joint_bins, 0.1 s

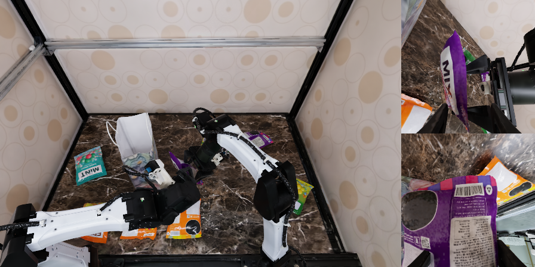R joints 31 110 104 -79 -32 92, 278 -31 180, -22 50 -84, -87 -49 -7, 70. L joints -71 83 68 -30 -49 -92, 232 -9 243, 87 -20 -45, 23 -65 72, 50. Camera -129 -57 884, 64 -1 -77, -1 -100 0

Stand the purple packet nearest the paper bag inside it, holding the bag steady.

128 128 128 128 128 128 178 128 128 128 129 128 128 102
